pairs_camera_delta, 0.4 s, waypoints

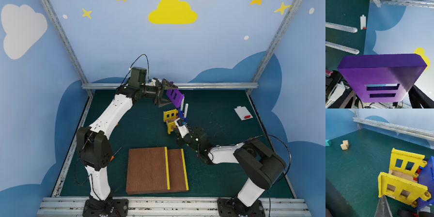R 66 116 905, -59 -35 73, 77 -50 39, 0. L 47 -65 785, 95 8 31, 26 -76 -60, 75. Camera 892, -1 -63 -78

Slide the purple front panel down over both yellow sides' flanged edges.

R: position x=+0 y=+0 z=+0 rotation rx=+0.1 ry=+0.0 rz=-0.1 | L: position x=-14 y=+2 z=+56 rotation rx=+7.8 ry=+12.7 rz=-3.5 grip=-41
